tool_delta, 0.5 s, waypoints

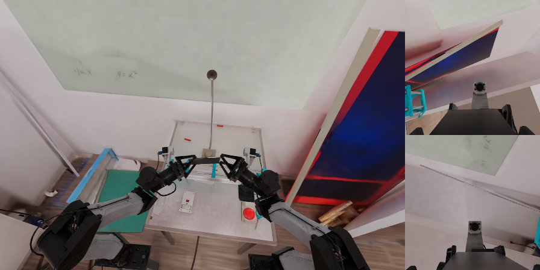R 92 597 376, -79 -12 60, 5 97 25, 94. L -27 609 380, 84 -13 52, 0 -97 -25, 78. Camera 883, 1 76 65, 100 -2 0

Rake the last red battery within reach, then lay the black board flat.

R487504504500493503501 L493503501499496499486
